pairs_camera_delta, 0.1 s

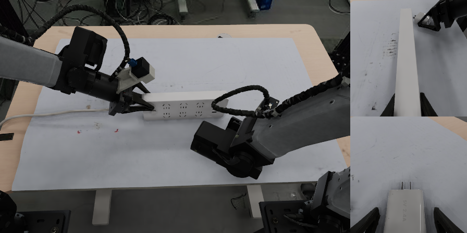R 197 37 628, 40 -27 88, 86 45 -25, 75. L -65 -36 612, 83 27 49, 5 84 -54, 31. Camera 566, 2 -54 -84

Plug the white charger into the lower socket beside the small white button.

R: position x=+0 y=+1 z=+2 rotation rx=-1.0 ry=+0.7 rz=-1.0 grip=-1 | L: position x=+0 y=+0 z=+0 rotation rx=-0.1 ry=+0.0 rz=-0.1
